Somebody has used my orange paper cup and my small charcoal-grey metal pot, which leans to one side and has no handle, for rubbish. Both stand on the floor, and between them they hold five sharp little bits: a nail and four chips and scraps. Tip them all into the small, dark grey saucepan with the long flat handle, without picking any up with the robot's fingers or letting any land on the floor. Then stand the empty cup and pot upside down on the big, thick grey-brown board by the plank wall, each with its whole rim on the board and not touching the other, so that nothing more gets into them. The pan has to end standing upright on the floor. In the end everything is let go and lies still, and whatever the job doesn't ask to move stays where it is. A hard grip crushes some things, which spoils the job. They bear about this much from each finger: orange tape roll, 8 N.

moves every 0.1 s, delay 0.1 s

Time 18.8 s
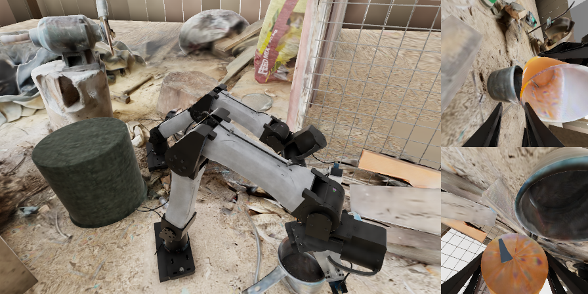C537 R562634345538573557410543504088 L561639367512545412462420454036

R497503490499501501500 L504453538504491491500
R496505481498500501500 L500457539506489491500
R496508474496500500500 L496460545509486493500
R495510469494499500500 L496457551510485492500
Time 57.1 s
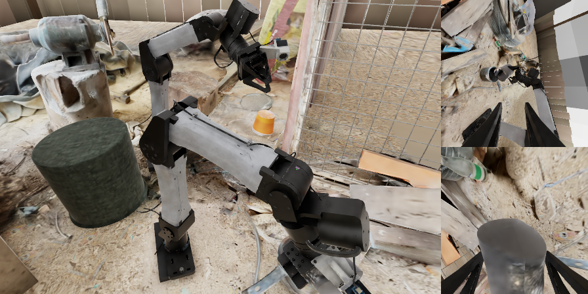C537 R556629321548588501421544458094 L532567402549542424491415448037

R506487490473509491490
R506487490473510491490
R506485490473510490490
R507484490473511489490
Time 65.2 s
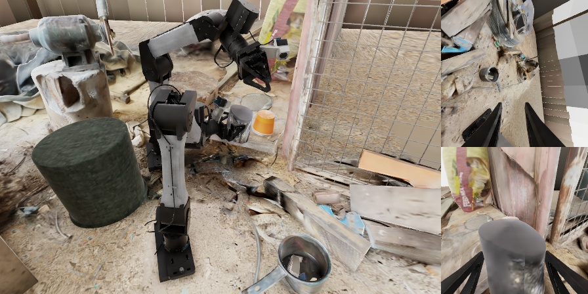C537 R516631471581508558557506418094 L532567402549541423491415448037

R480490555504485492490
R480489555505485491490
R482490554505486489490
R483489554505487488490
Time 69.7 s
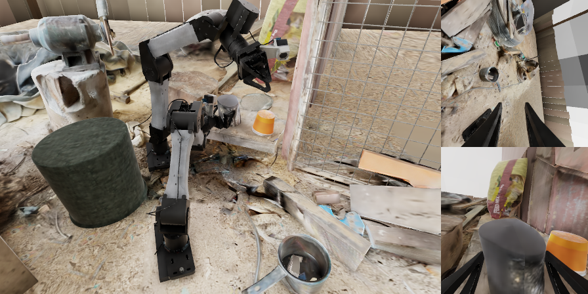C537 R508638508566483573573493432094 L532567402549541423491415448037

R501504500
R501504500
R500504500
R500504500
R500504500
R500504500
R500504500
R500504500
R500504500
R500504500
R501503500
R500503500499501501514
R500503500
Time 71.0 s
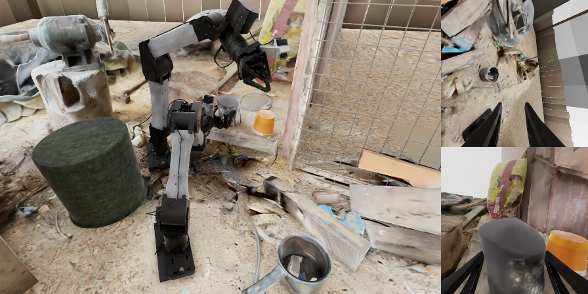C537 R508638508566483573573493432094 L532567402549541423491415448037

R500503500
R499504501
R498504501
R492503495497497501500
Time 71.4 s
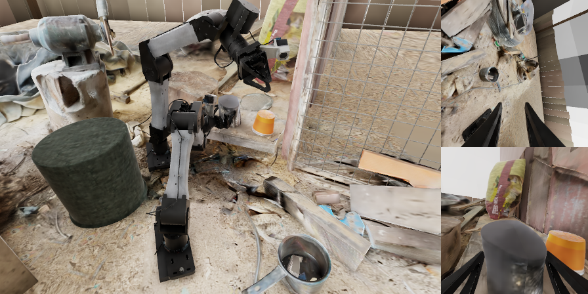C537 R509638507567482572572494431094 L532567402549541423491415448037

R486502488495496503500
R480493482491493506500
R477480479488490508500
R474464480489488510500
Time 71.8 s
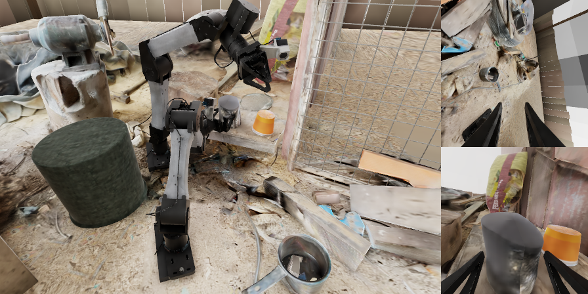C537 R507640502566492575574491434094 L532567402549541423491415448037

R472459482490487511500
R478479488491490508500
R484503494490493506500
R489522497489496503500
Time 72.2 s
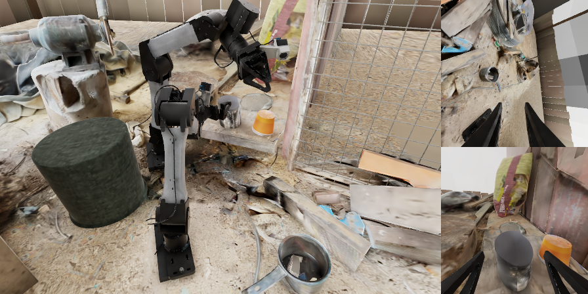C537 R502623498560496580580497440094 L532567402549541423491415448037

R492525497489497502500
R492518496492497501500
R492514497494497501500
R494509497496498501500
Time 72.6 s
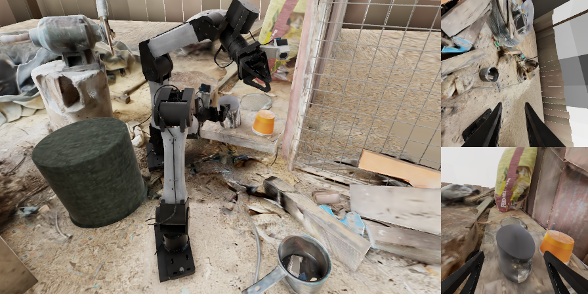C537 R501629498558504581581493442094 L532567402549541423491415448037

R496500498
R499495499
R500493499
R500491499
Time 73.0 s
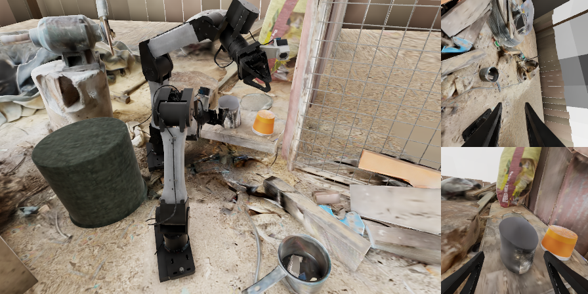C537 R499632498557506582582492443094 L532567402549541423491415448037

R500492499
R500494499
R501498500
hold
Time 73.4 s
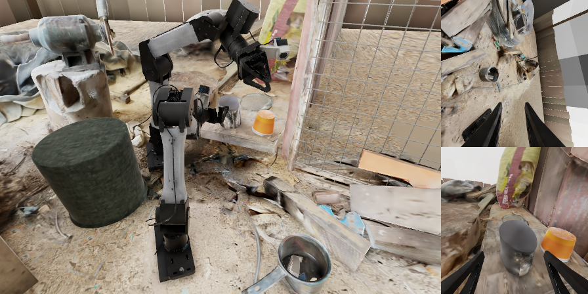C537 R499629498557505582582493443094 L532567402549541423491415448037

hold
hold
hold
hold
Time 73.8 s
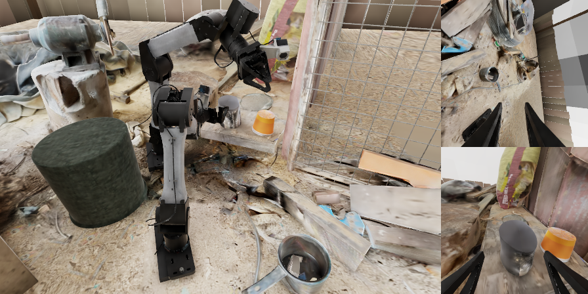C537 R499629498557505582582493443094 L532567402549541423491415448037

hold
hold
hold
hold
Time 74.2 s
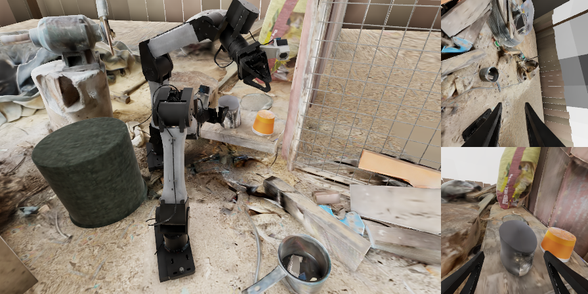C537 R499629498557505582582493443094 L532567402549541423491415448037

hold
hold
hold
hold
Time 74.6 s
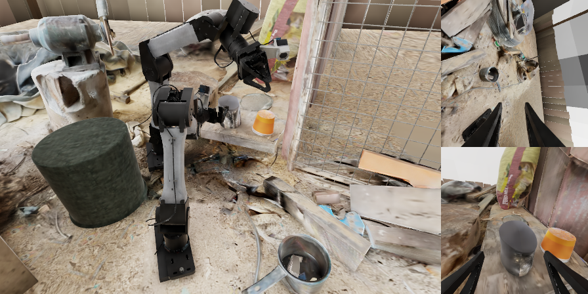C537 R499629498557504582582493443094 L532567402549541423491415448037

done
